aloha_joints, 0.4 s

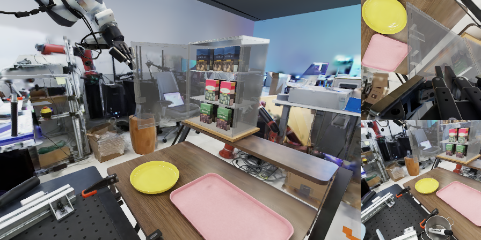R joints 62 16 -18 -95 -31 104 113, 531 346 412, 34 -44 -83, 85 52 7, 9. Camera 230 -364 427, 58 75 -32, 79 -61 0
[1.078, 0.283, -0.319, -1.650, -0.534, 1.815, 1.970, 0.11]

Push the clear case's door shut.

[1.028, 0.385, -0.282, -1.552, -0.565, 1.759, 1.915, 0.11]
